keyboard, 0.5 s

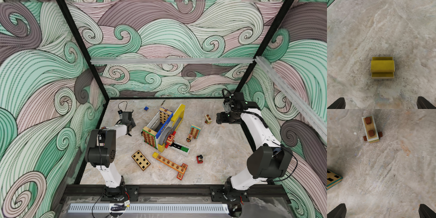R 377 684 476, 0 94 34, 100 0 0, 85. L -297 824 549, -35 72 60, 87 1 50, 83. Camera 876, -1 76 65, 100 1 0

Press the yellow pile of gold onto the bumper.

L> a1 f1 w1
